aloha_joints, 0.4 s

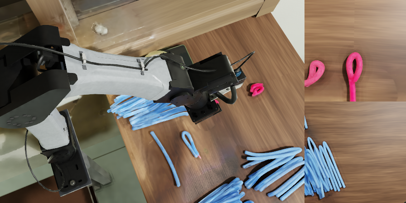R joints -14 78 99 -83 -5 -10, 280 -272 313, 48 -3 -88, -3 -100 1, 92. L joints -7 95 57 -27 -3 -7, 374 185 63, 42 0 -91, 1 -100 0, 55. Camera 154 4 758, 13 32 -94, 92 -38 0
[-0.116, 1.658, 0.999, -0.476, -0.052, -0.114, 0.59, -0.238, 1.356, 1.727, -1.447, -0.088, -0.182, 1.00]

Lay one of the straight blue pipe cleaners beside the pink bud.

[-0.100, 1.454, 0.751, -0.412, -0.006, -0.003, 0.61, -0.238, 1.356, 1.727, -1.447, -0.088, -0.182, 1.00]
